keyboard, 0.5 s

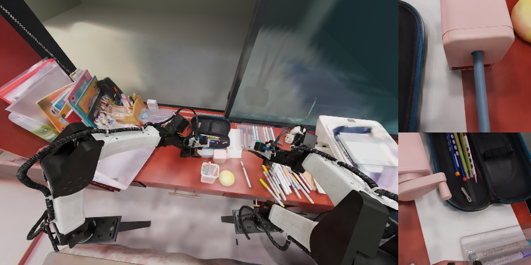R 252 522 259, -64 57 52, 33 -41 85, 13. L 23 585 269, 73 68 -9, -11 -1 -99, 41. Camera 637, 3 83 55, 100 -4 0

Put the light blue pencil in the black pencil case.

R> x1 L> a2 f2 s8 q3 x1
